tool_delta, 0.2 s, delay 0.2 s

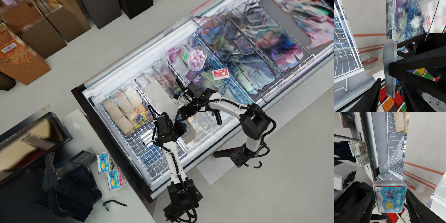R 69 1114 218, -60 65 -46, 53 76 39, 60. L 82 1104 167, 52 77 37, 61 -64 47, 42. Camera 1620, 0 97 23, 100 0 0

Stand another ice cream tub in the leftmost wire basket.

R500500500500500500496 L499501498500500500500
